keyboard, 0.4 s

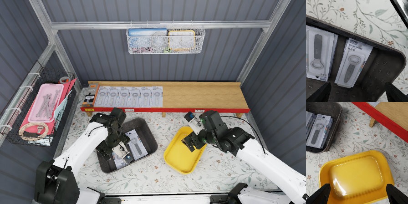R 167 709 366, -40 79 46, 76 0 65, 87. L -176 771 318, 1 100 -3, -70 -2 -72, 87. Camera 902, -1 78 62, 100 1 0

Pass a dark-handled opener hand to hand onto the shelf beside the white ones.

L> a1
